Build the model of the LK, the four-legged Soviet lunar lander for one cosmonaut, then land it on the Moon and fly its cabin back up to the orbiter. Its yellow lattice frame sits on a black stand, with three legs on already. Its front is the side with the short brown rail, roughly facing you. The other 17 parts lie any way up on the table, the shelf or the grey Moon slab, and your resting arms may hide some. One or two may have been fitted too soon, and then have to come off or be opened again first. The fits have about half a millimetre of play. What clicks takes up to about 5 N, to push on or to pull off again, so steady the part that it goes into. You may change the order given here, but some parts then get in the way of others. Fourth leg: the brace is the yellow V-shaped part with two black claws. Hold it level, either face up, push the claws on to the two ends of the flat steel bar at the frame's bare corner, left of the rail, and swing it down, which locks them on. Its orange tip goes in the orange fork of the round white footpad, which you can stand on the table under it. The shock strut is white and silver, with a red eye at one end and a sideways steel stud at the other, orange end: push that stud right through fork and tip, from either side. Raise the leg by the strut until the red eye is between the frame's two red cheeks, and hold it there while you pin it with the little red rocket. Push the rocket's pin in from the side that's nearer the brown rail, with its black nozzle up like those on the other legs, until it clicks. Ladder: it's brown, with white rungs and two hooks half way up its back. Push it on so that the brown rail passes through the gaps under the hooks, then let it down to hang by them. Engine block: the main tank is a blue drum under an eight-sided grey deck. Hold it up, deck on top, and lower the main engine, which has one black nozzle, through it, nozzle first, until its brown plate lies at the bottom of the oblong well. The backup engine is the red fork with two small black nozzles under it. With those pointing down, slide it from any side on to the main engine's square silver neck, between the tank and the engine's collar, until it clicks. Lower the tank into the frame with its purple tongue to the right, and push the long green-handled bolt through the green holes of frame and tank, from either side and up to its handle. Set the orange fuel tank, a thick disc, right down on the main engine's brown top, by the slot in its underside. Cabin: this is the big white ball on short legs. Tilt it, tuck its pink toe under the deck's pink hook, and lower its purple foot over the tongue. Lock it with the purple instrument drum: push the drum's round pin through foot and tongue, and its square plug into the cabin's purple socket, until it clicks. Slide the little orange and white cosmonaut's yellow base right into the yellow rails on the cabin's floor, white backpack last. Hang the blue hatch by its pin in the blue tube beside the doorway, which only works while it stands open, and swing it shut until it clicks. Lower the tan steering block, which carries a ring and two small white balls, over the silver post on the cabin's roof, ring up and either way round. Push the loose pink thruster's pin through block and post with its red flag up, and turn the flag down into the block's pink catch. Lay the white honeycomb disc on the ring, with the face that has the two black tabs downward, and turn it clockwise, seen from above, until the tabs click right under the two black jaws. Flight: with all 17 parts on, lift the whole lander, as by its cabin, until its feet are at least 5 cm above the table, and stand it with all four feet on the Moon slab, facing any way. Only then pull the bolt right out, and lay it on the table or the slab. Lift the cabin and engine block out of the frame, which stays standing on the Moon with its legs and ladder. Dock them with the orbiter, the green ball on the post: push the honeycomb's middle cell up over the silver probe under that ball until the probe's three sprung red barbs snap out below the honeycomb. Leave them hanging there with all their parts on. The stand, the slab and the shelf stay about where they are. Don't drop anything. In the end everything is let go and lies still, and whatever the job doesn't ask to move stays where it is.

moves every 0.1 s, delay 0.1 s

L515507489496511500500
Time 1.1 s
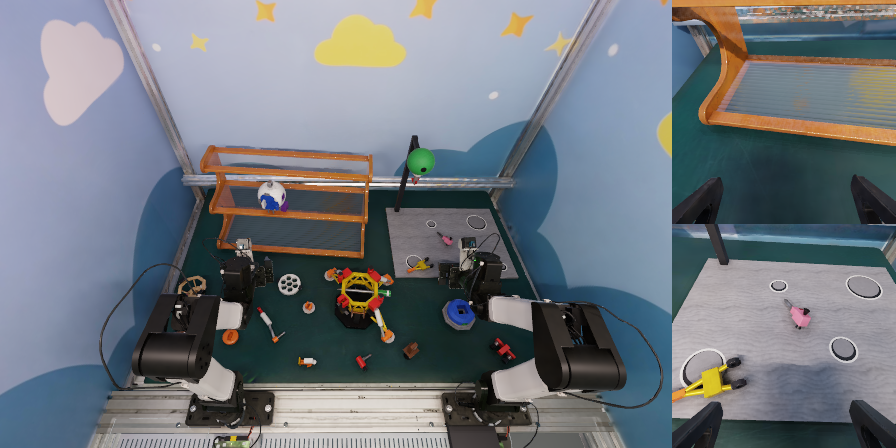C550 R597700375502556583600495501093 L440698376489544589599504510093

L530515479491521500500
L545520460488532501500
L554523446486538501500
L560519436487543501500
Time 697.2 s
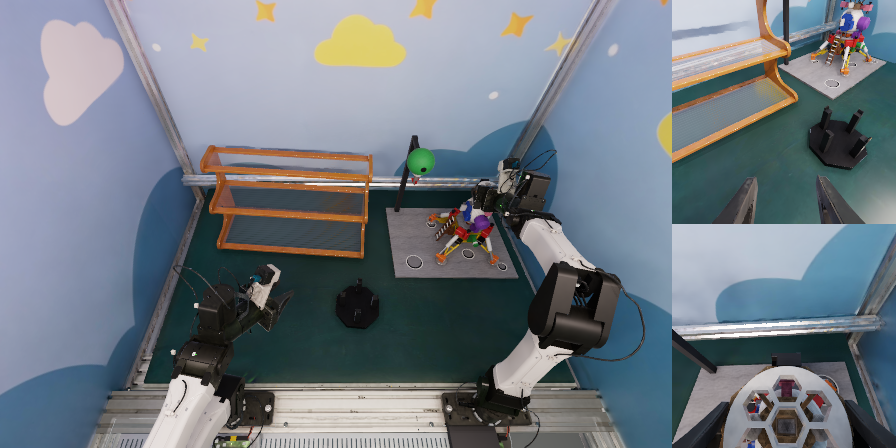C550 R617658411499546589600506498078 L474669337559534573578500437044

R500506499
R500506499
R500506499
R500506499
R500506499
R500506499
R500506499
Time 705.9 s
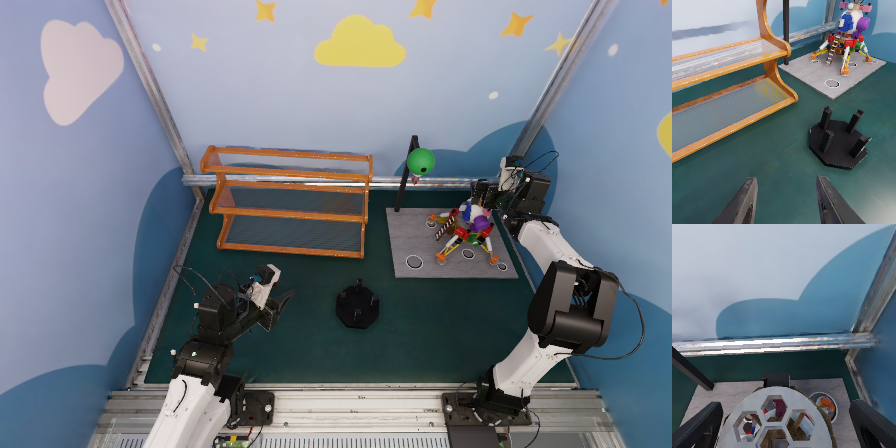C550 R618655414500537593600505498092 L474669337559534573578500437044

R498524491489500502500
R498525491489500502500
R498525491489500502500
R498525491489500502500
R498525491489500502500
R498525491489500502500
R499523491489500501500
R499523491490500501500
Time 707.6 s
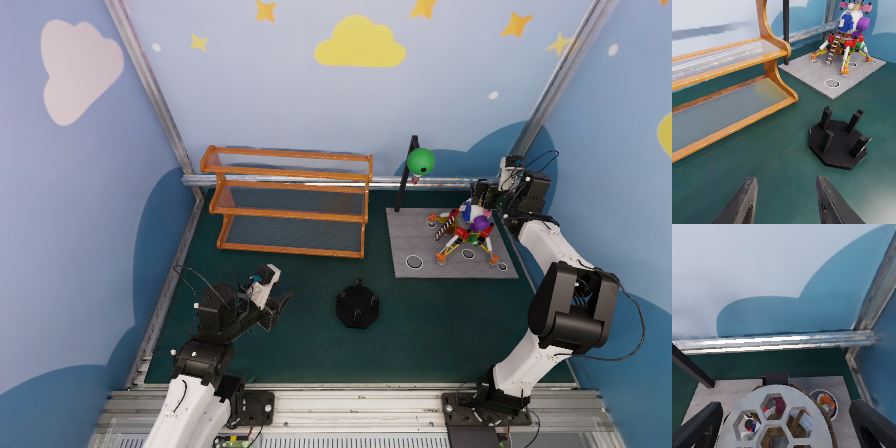C550 R618655413500539592600505498092 L474669337559534573578500437044

hold
hold
hold
R500506499498500500500
R499517495493500501500
R499523494491500501500
R499522494491500501500
R500522494491500501500
R499522494491500501500
R500522494491500501500
R499522494491500501500
R500522494491500501500
R500522494491500501500
R500522494491500501500
R500522494492500501500
R499522494492500501500
R499522494491500501500
R500522494491500501500
R500522494492500501500
R500522494492500501500
R500500500500500500500
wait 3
R499495491
R497484472500500501500
R495476454501500502500
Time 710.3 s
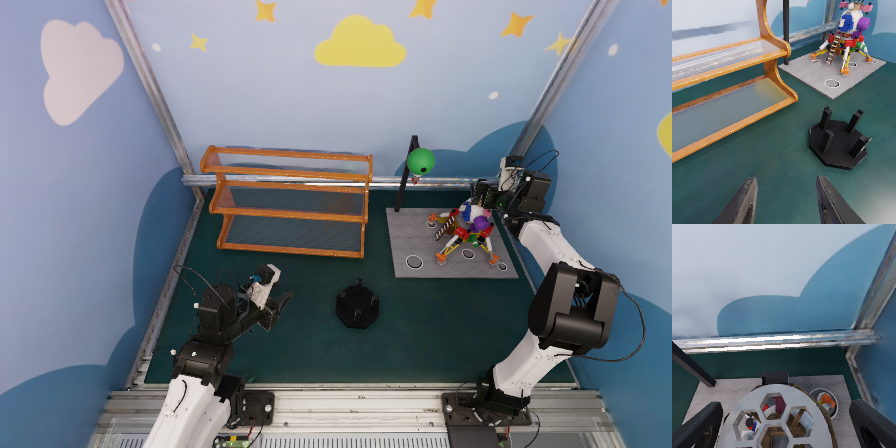C550 R617657410500543590600506497092 L474669337559534573578500437044

R496465455505500501500
R500444479514501499500
R501440499519500498500
R502451510518500498500
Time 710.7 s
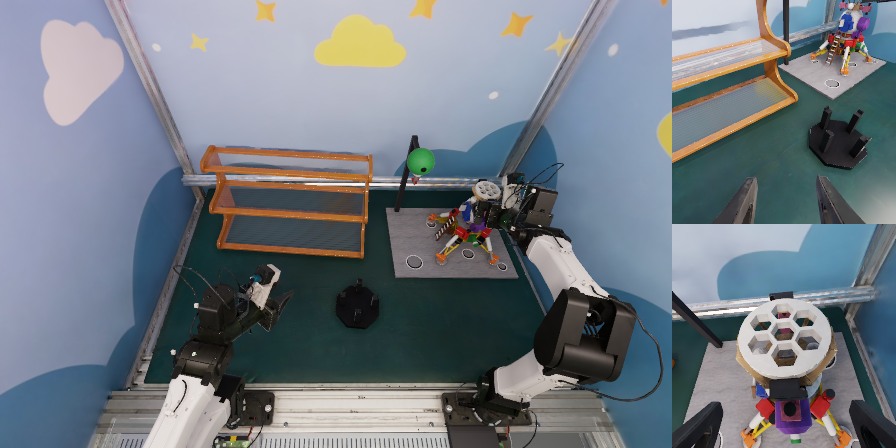C550 R615659396500552585600508495092 L474669337559534573578500437044

R502456512517499498500
R503455512517499498500
R503454513518499498500
R503454513518500498500
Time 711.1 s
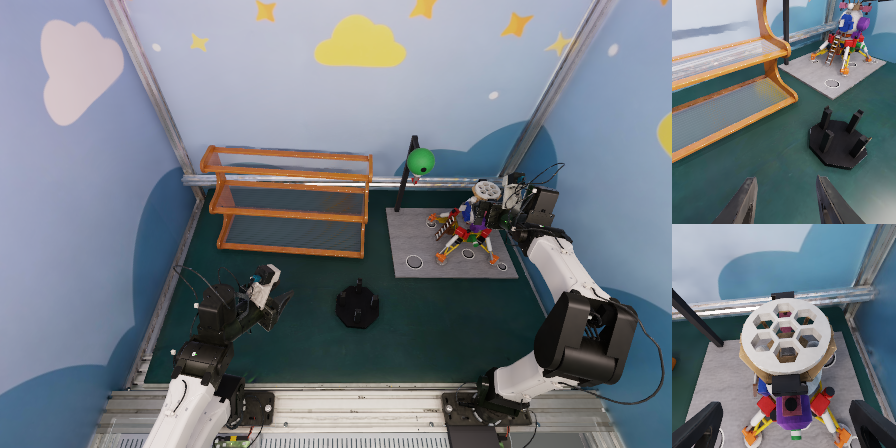C550 R615660395500553585600508495092 L474669337559534573578500437044

R503453513518500498500
R503453513518500498500
R503453513518499498500
R503453514519499498500
R503452514519500498500
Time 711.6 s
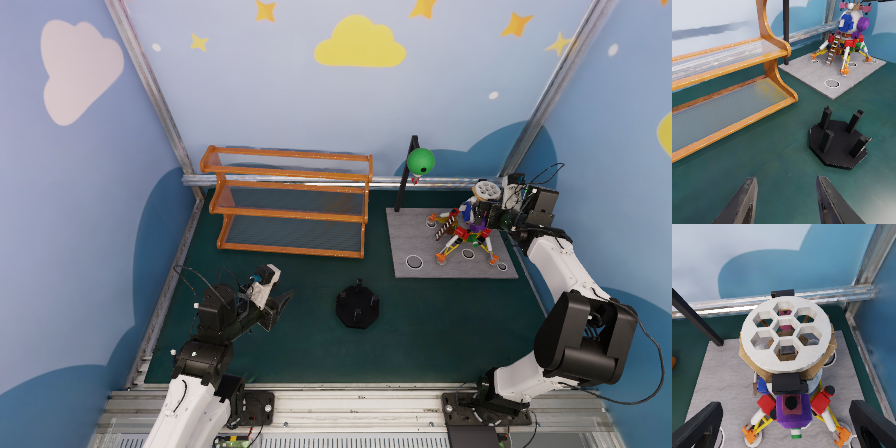C550 R615660395500554584600508495092 L474669337559534573578500437044

R503452514519500498500
R503452514519500498500
R500500500500500500500
hold
R500495502
R501478511509500499500
R502467517514500498500
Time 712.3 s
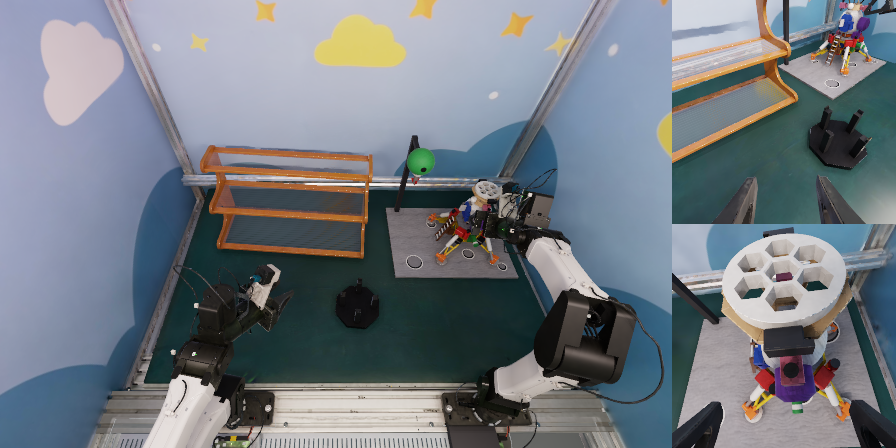C550 R614669390499564577599509494092 L474669337559534573578500437044

R502473515512500499500
R501488507506500500500
R500495504503500500500
R501490507505500500500
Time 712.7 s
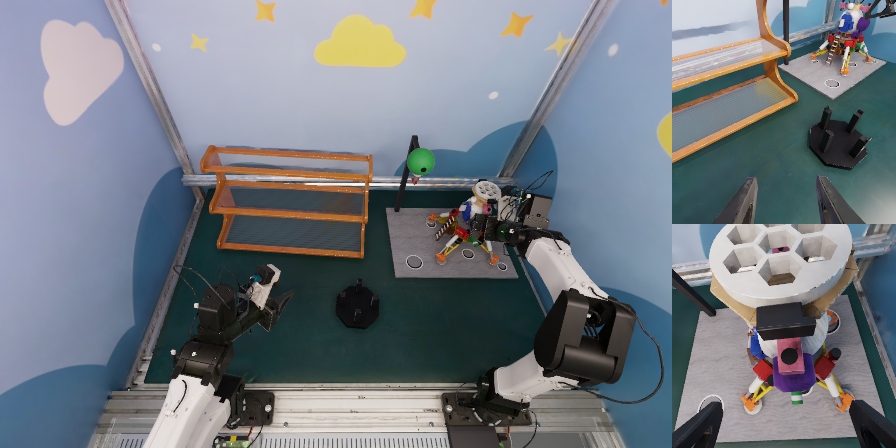C550 R614673387499570572599510492092 L474669337559534573578500437044

R502479514510500499500
R503471520514500498500
R503469522515499498500
R503468523515499498500
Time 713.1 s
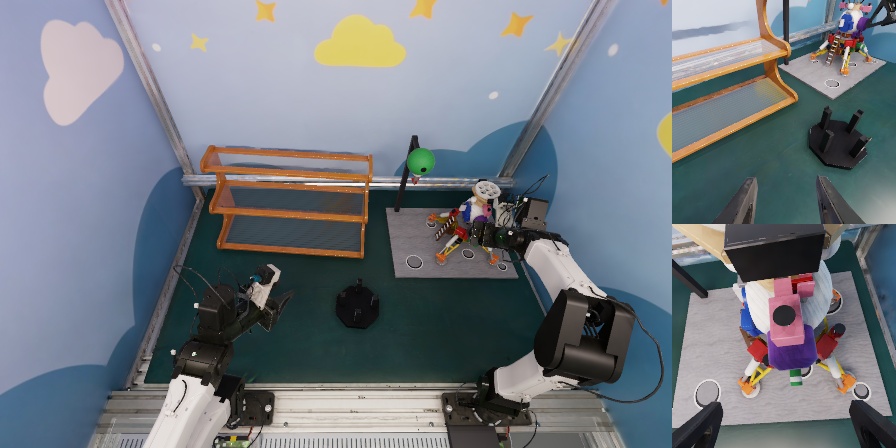C550 R614676385499573568599509491092 L474669337559534573578500437044

R503467523516499499500
R502467523516499499500
R502466524516499499500
R502466524516500499500
R503466524516500499500
R503466524516500499500
R503466524516500499500
R503465524517500499500
R503465525517500499500
R500500500500500500500
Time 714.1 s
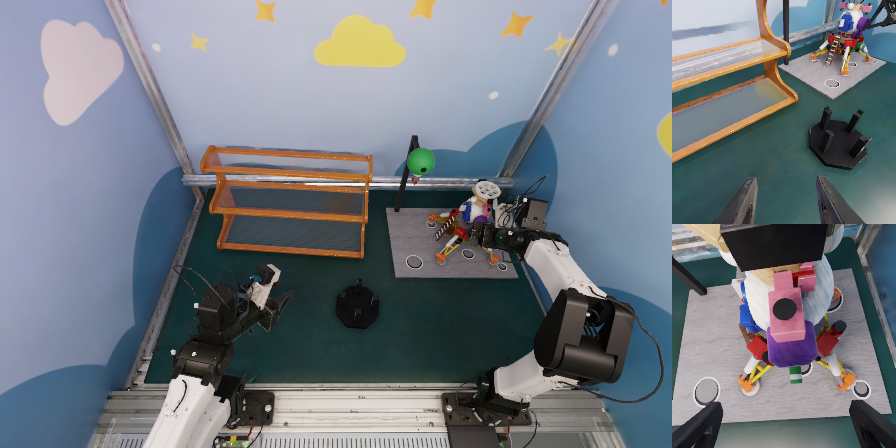C550 R614676384499574567599509492092 L474669337559534573578500437044

hold
R500497503
R503483515509500499500
R504474522513500499500
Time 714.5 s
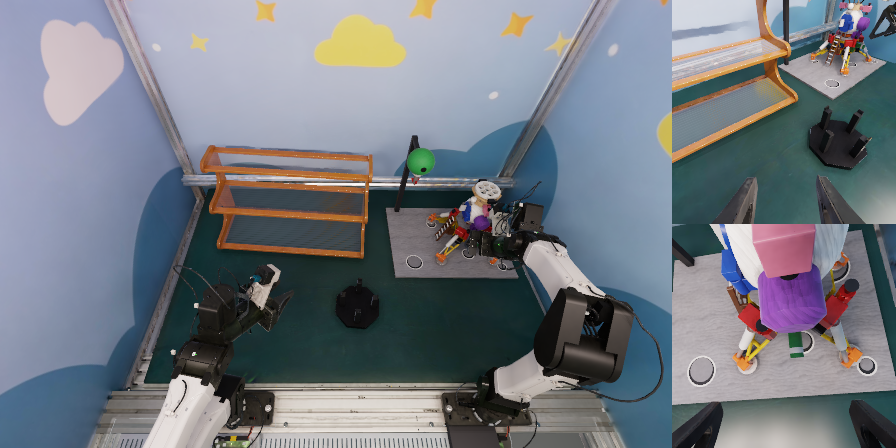C550 R613683378498581558599509490092 L474669337559534573578500437044

R505464530518500498500
R506448542526500498500
R506439548531499497500
R506440546529499497500
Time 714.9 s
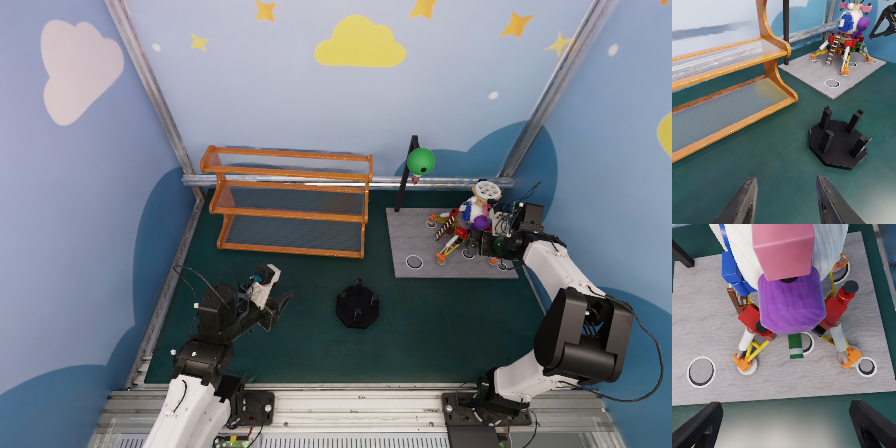C550 R613681381499579561599509491092 L474669337559534573578500437044

R504446539526499498500
R503452533522499499500
R502457529520499500500
R502458528519499500500
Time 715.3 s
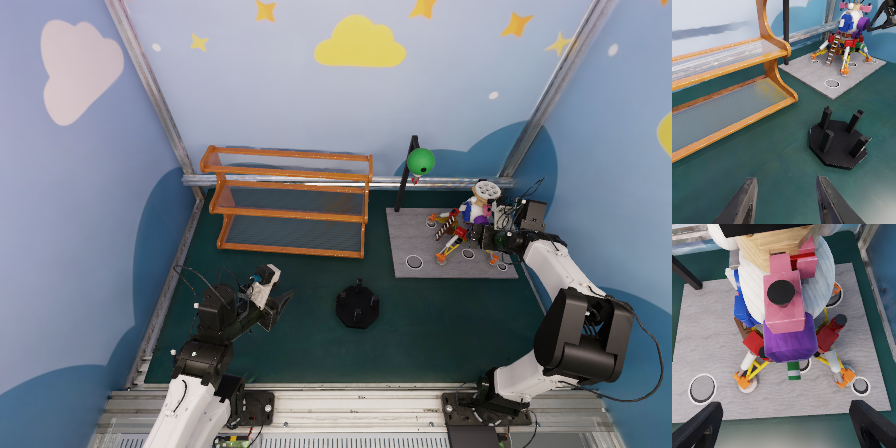C550 R614678384499575566599508492092 L474669337559534573578500437044

R502458527518500500500
R502459527518500499500
R502459527518500499500
R503459526518500499500
R503459526518500500500
R503459526518500499500
R503460526518500499500
R502459526518500499500
R503460526518500500500
R503459526518500499500
R503460526518500499500
R502460526518500499500
R500500500500500500500
hold
R500498502
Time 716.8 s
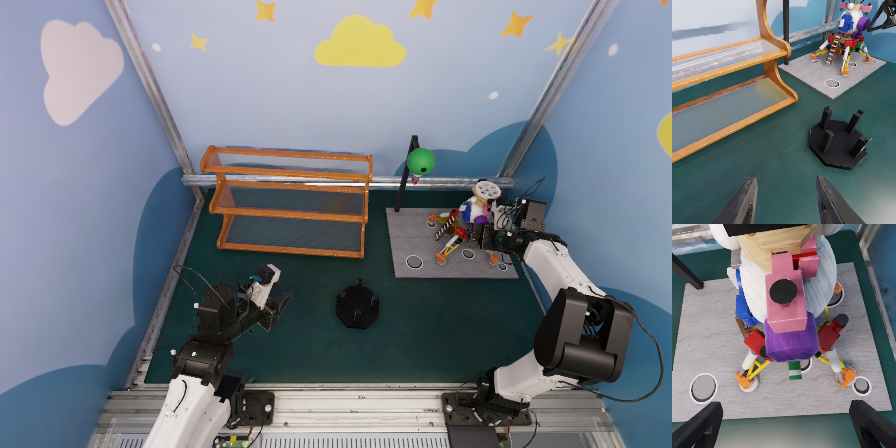C550 R613681381498578562599509492092 L474669337559534573578500437044

R501489511506500499500
R503482517510500499500
R505470526516500499500
R506450540525500498500
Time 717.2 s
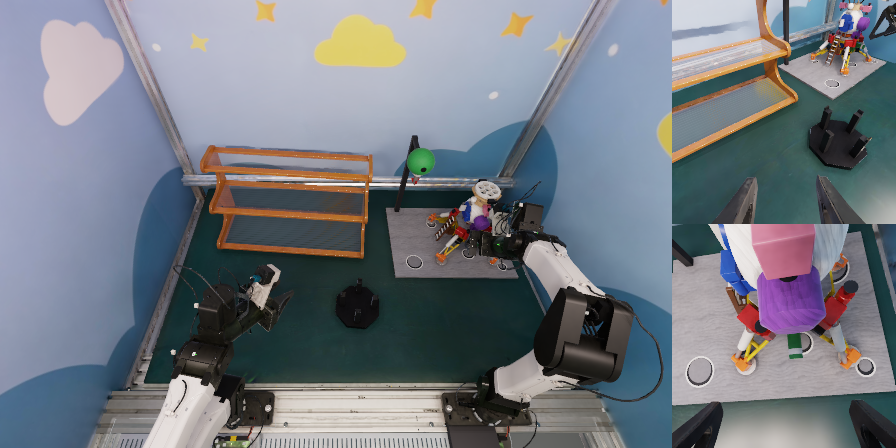C550 R613683379498581559599509491092 L474669337559534573578500437044

R505439546530500498500
R505441544529500498500
R504445539525500499500
R502451533522499500500
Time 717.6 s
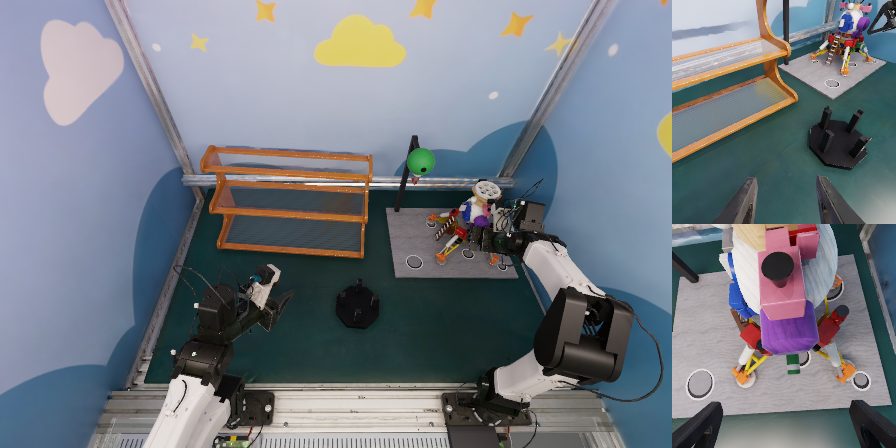C550 R614679383500576565599507491092 L474669337559534573578500437044

R502454530520499500500
R501457528519499500500
R501458527519500500500
R501458527519500500500
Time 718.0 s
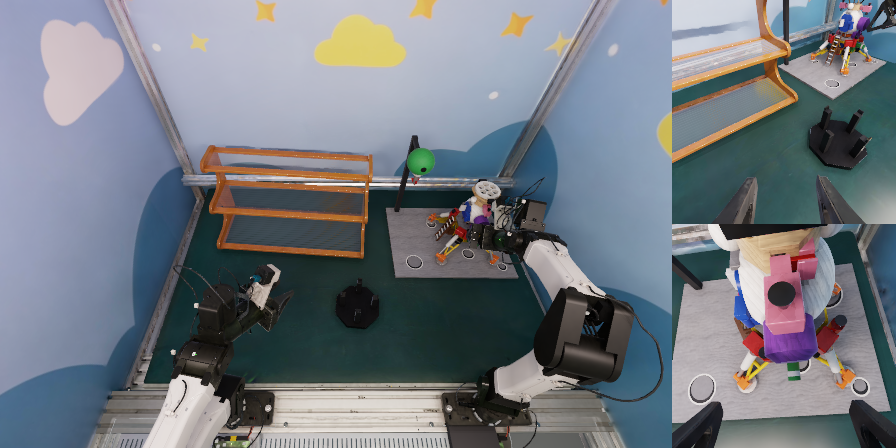C550 R614678384500575566599508492092 L474669337559534573578500437044

R502458527519500500500
R502459526518500500500
R502459526518500500500
R502459526518500500500
R502459526518500500500
R502459526518500500500
R502459526518500500500
R502462525517499500500
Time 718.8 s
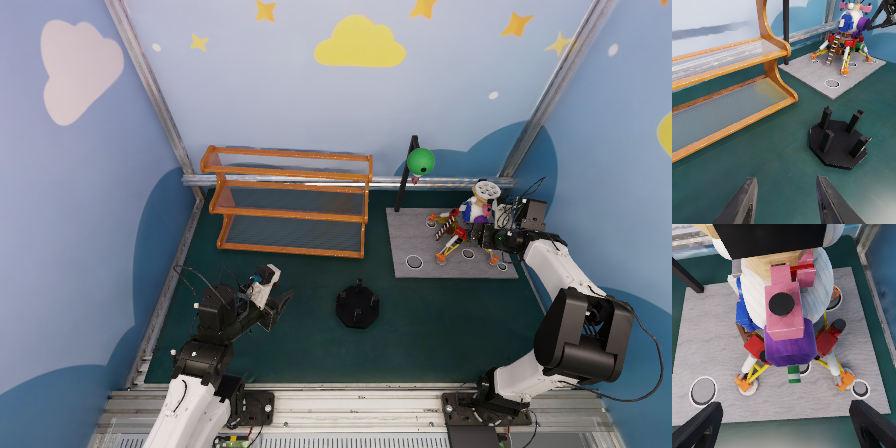C550 R614676386499573569599509492092 L474669337559534573578500437044

R502469520514499499500
R501478514511500499500
R502484510508500499500
R502486509508500499500
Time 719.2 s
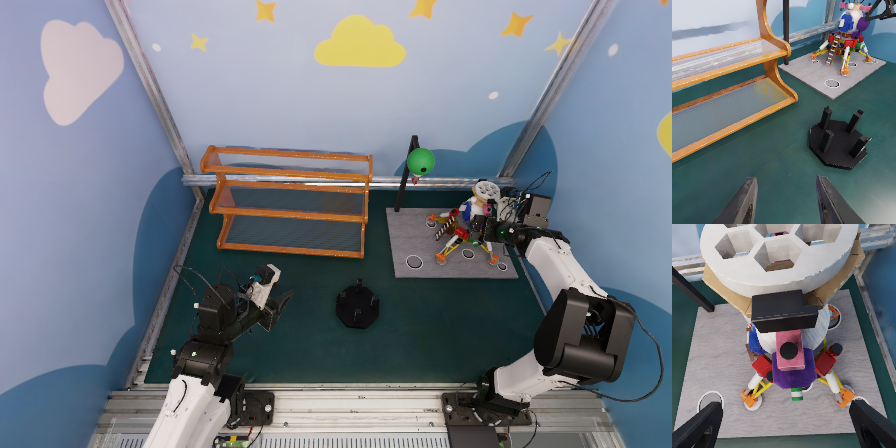C550 R614672388499568573599510493092 L474669337559534573578500437044

R502486509508500498500
R502486509507500498500
R502487508507500498500
R502487508507500498500
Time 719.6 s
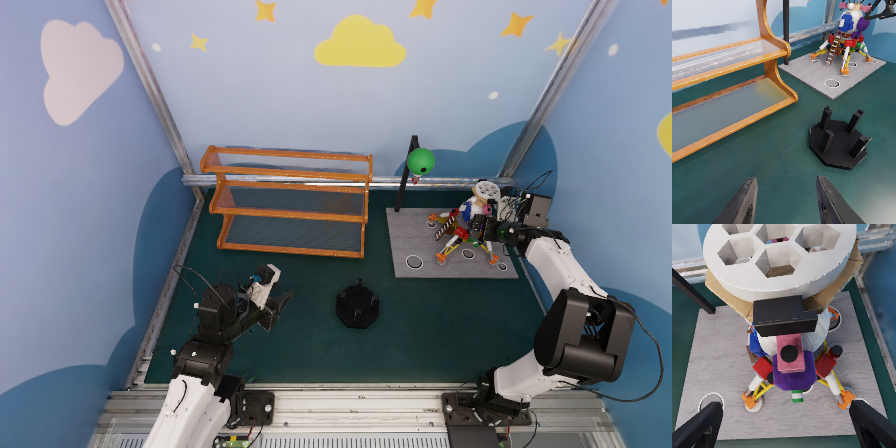C550 R614671389499568573599510493092 L474669337559534573578500437044

R502487508507500498500
R502487508507500498500
R502487508507500498500
R502487508507500498500
R502489507506500499500
R502491504505500499500
R501494502
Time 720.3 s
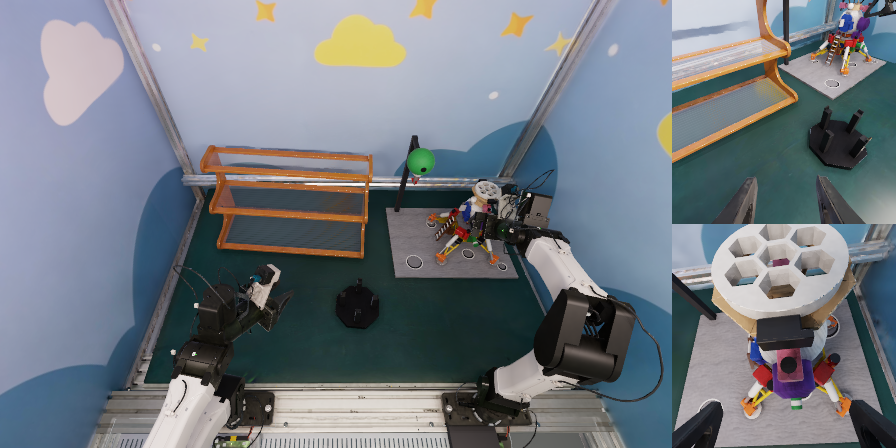C550 R615669391499565576599509493092 L474669337559534573578500437044

R500496501
R500497500
R500498499
R500498499
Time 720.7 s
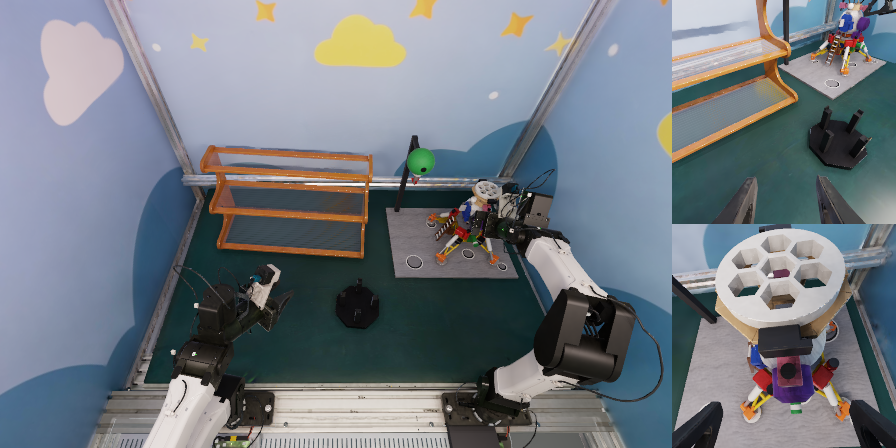C550 R615668391499564577599509493092 L474669337559534573578500437044

R500498499
R500498499
R500498499
R500498499
R500498499
R500498499
R500498499
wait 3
R500503499
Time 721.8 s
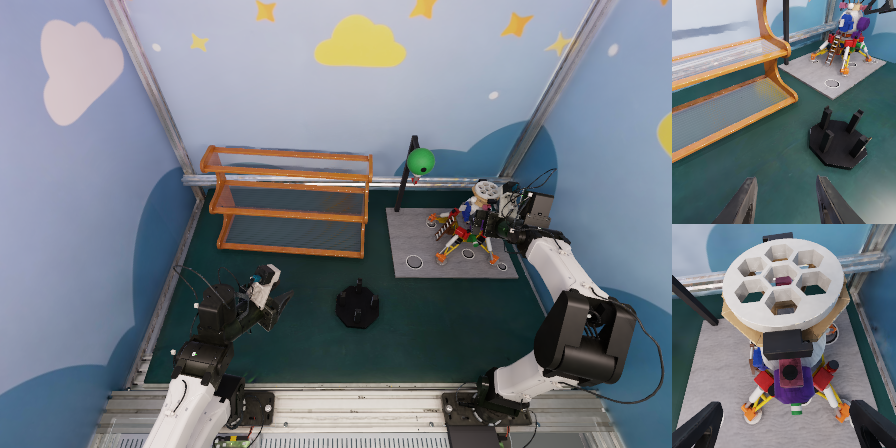C550 R615667391499563578599509494092 L474669337559534573578500437044

R500503499
R495500501503498509500
R489496504508495517500
R492499501511494526500
R496502497512494531500
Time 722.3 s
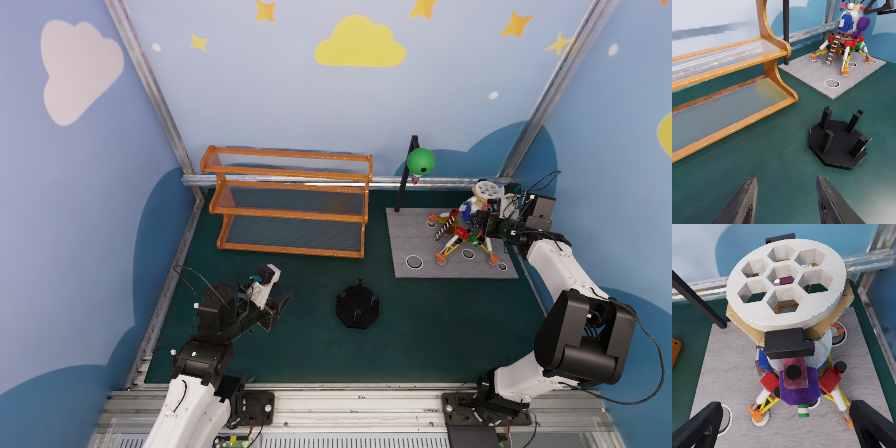C550 R613668391490558581598521497092 L474669337559534573578500437044

R503509492512495536500
R506512490512495539500
R509519488511496540500
R511525488509496540500
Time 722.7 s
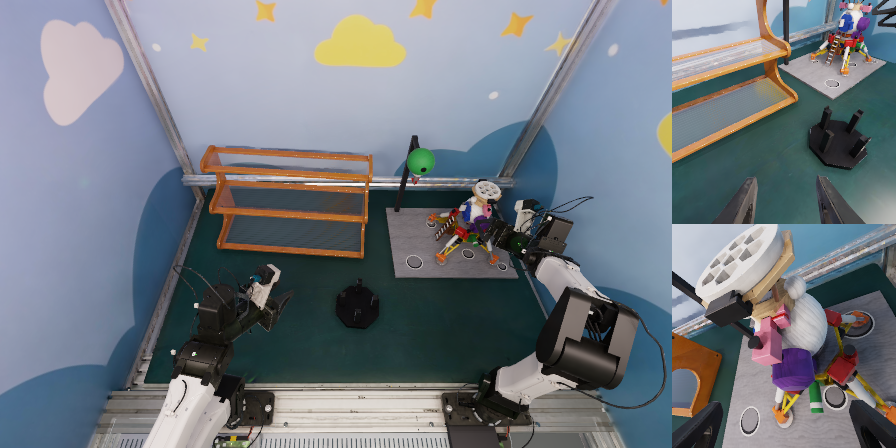C550 R618673386473542586584554499092 L474669337559534573578500437044

R510533489505497537466
R509534490503498533466
R505530496502499525460
R502528500501500520478
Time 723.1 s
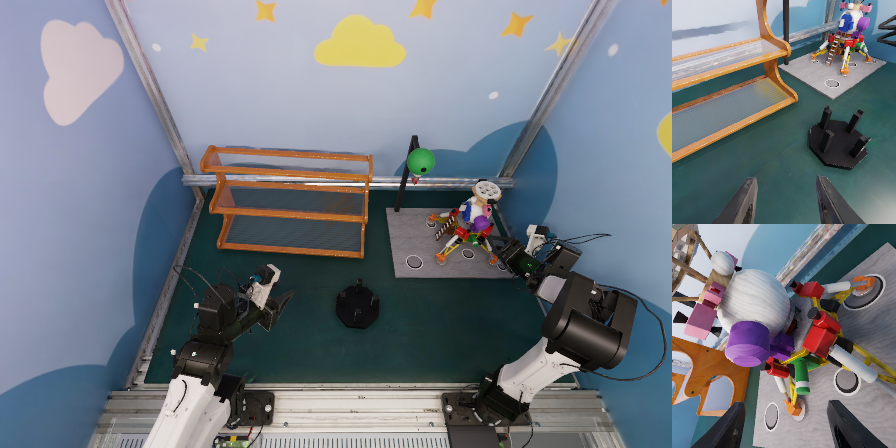C550 R623686382463530588560580498049 L474669337559534573578500437044

R495521507500499513482
R490516510500498508493
R491510509500498504500
R492508506499498502500
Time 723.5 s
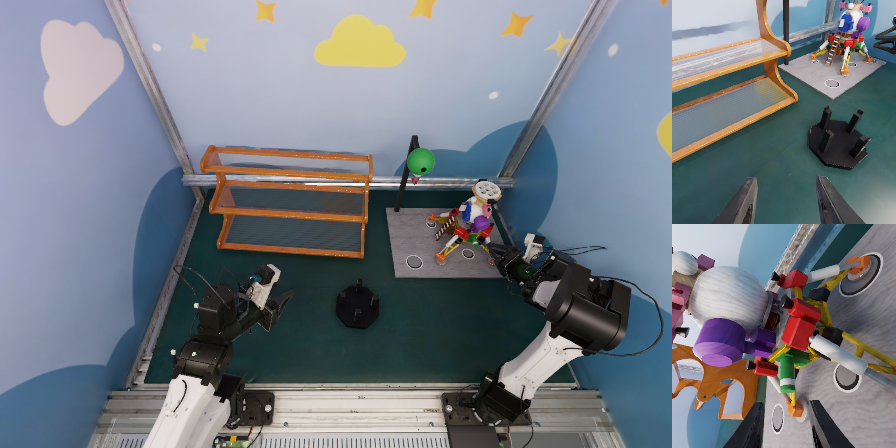C550 R622690383460525588551586499031 L474669337559534573578500437044

R495509503
R497510502498499502500
R497510502
R497510502498499502500
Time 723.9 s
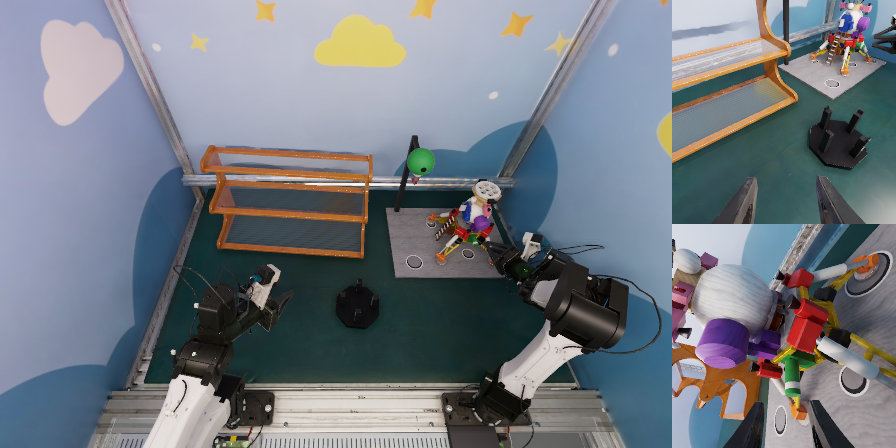C550 R621689384460524588551586500031 L474669337559534573578500437044

R497511502498499502500
R497512501497498502500
R497512501497498502500
R497512501497498501500
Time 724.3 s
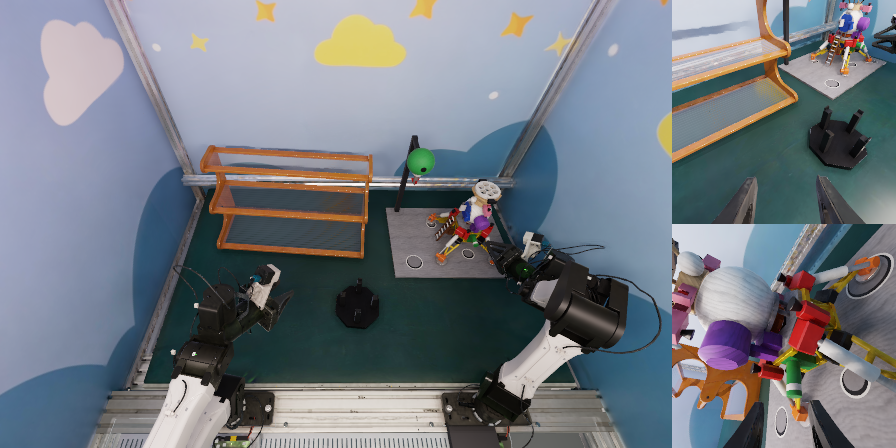C550 R621689384460523588551586501031 L474669337559534573578500437044

R497512501497499501500
R497512501497499501500
R497512501497499501500
R497512501497499501500
R497512501497499501500
R497512501497499501500
R497511501497499501500
R498508501
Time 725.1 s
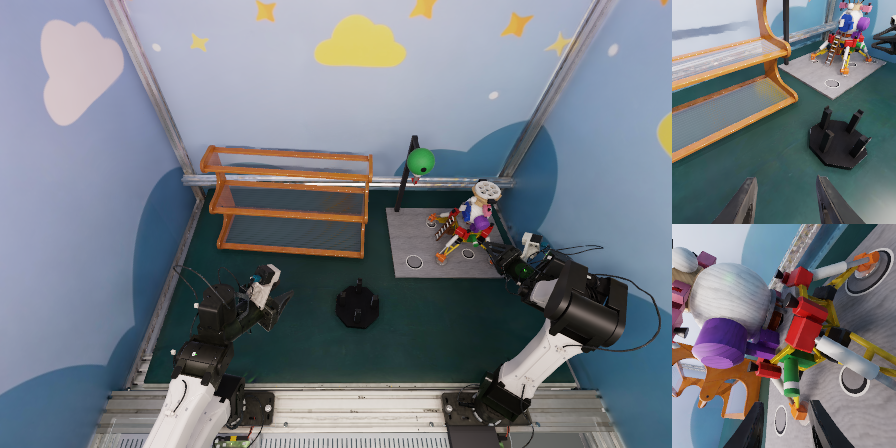C550 R621691384459524588550587499031 L474669337559534573578500437044

R500504501
R501501501
R500501501
hold
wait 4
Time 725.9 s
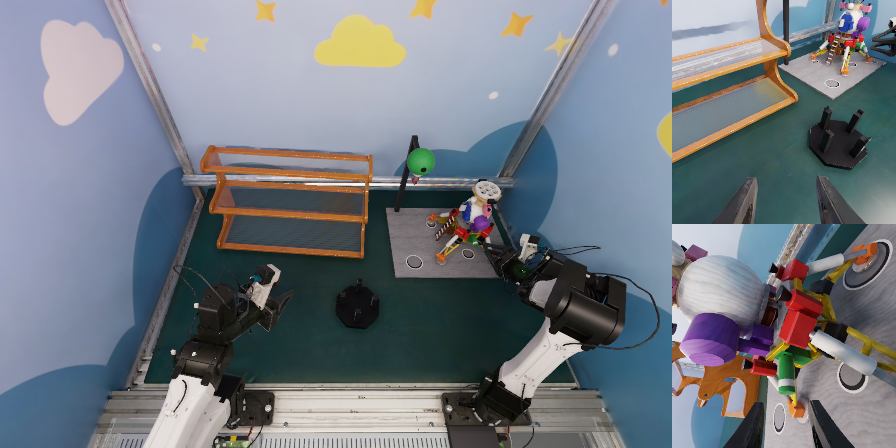C550 R620692384458525587550587499031 L474669337559534573578500437044

hold
R501500502
hold
hold
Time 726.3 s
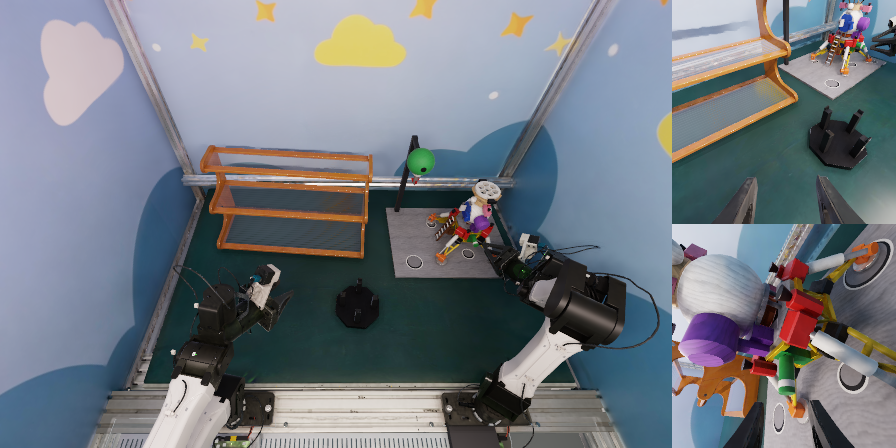C550 R620692384458525587550587499031 L474669337559534573578500437044

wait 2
R499501505
R497502511
R495503515
R495502516
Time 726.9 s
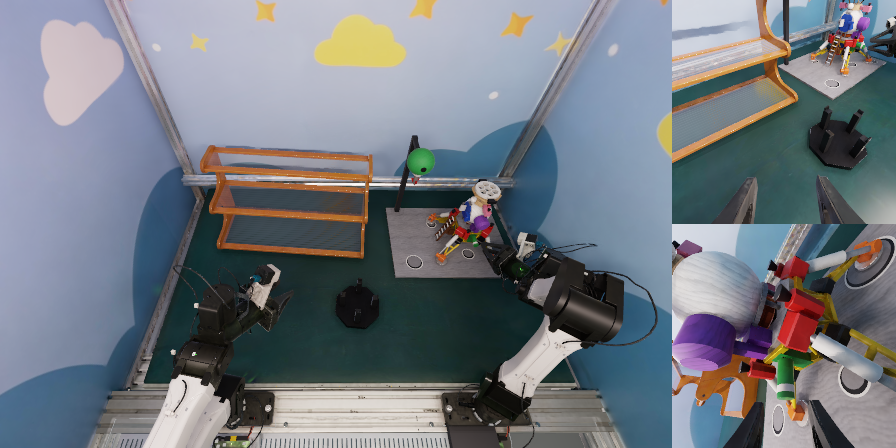C550 R619693387457526586550587499031 L474669337559534573578500437044

R496501515501503500500
R498499514502503500500
R500498513502503501500
R502496509502503501500
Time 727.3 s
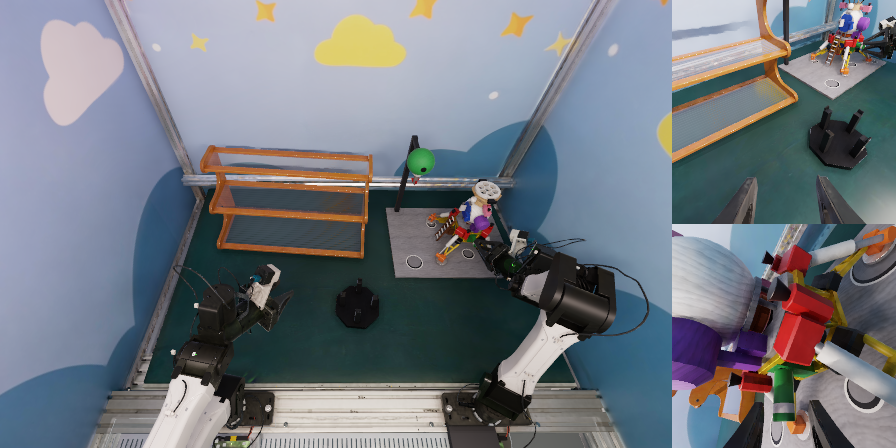C550 R616695390457527586550587498031 L474669337559534573578500437044

R502496508502502500500
R500496508
R499498509
R498499509
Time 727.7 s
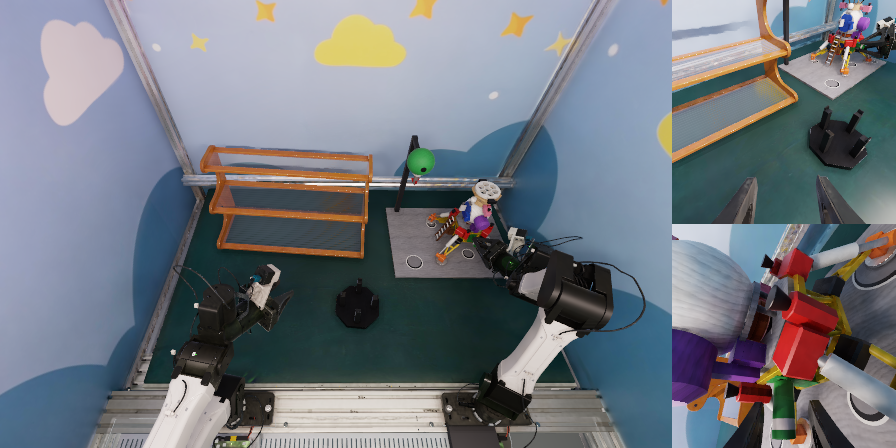C550 R616695393457526587550586499031 L474669337559534573578500437044

R500498507
R502497505
R503495503
R503496502
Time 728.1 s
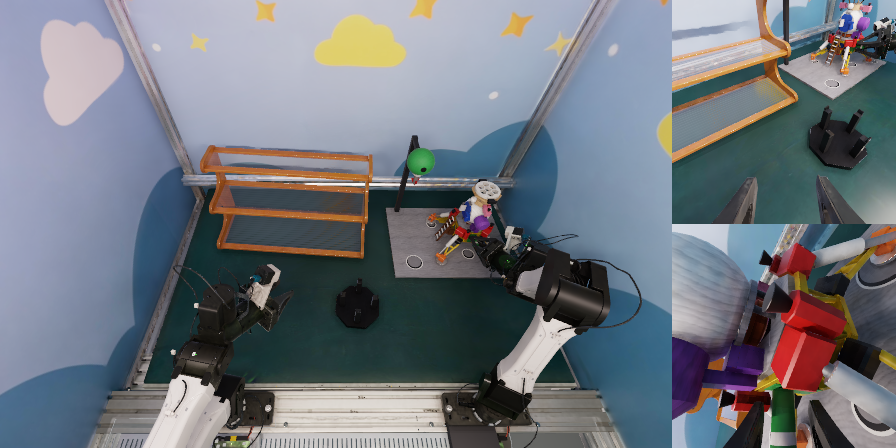C550 R615696394457526587550586498031 L474669337559534573578500437044

R502496502
R503496502
R503496501
R502496501
R502496501
R502496501
R502496501
R502496501
R502497501
R502498501
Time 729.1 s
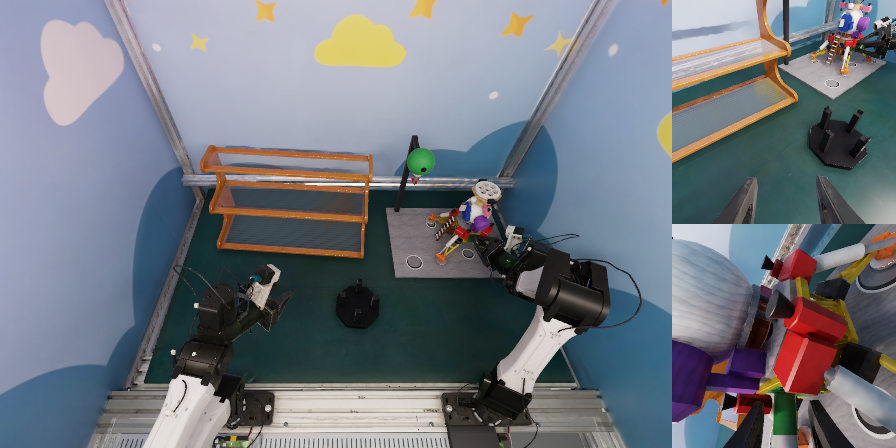C550 R615695394458526587550586499031 L474669337559534573578500437044

hold
hold
hold
R501500500500500501474
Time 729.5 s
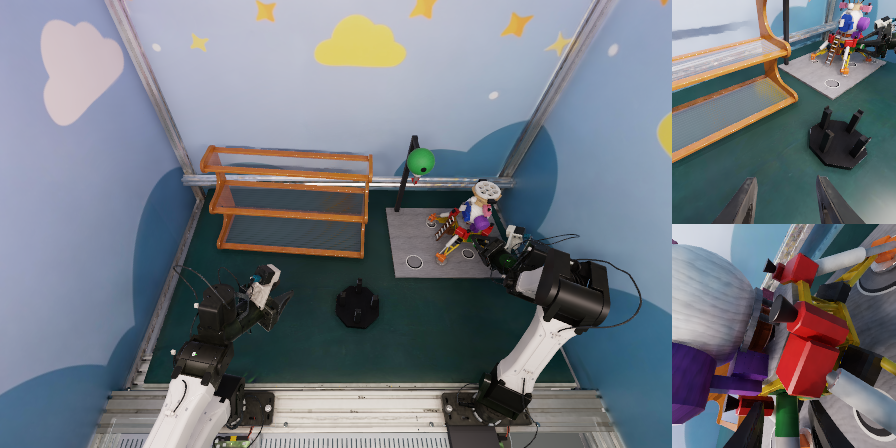C550 R615695394458525587550587499031 L474669337559534573578500437044

R500500500500500501474
R500500499500500500488
R500500499500500500490
R500501499500500500491
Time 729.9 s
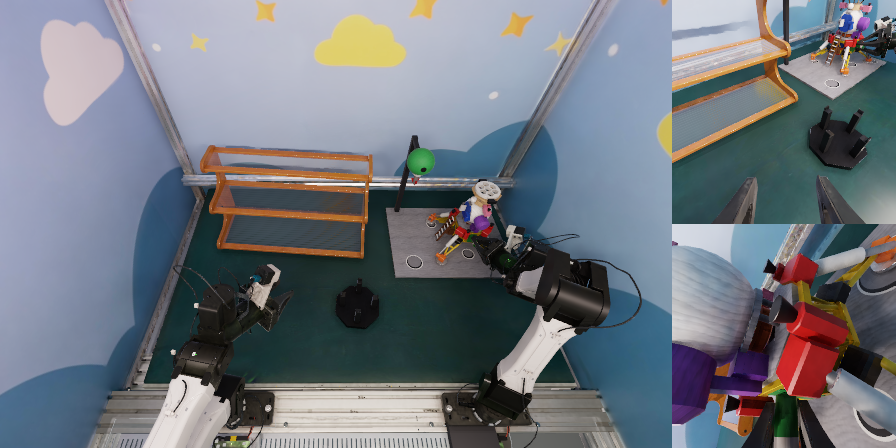C550 R615695394458525587550587499015 L474669337559534573578500437044

R500500499500500500491
R500500499
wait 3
R500501495
R499501490
R499501486
